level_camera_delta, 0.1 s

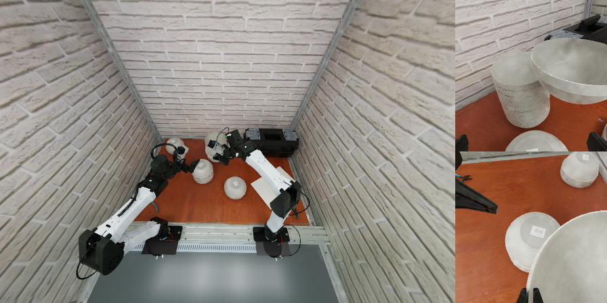R -66 587 440, -73 65 22, 22 -8 97, 5. L -196 585 449, 57 21 80, 80 9 -59, 93. Camera 877, 1 77 64, 100 -1 0

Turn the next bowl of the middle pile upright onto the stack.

R504543435496472491495 L522507510466518523500
